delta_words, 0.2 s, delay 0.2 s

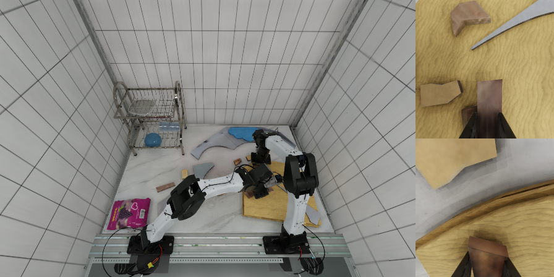R 285 846 490, 1 100 -5, 99 -2 -15, 28. L 283 808 340, 59 79 13, 19 2 -98, 24. Camera 892, 0 77 64, 100 0 0

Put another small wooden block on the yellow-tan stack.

R right 2 down 1 away 8 tipaway 3 ccw 1 tipleft 1 close 28 L right 42 down 27 near 15 tipnear 1 ccw 1 tipright 1 close 24
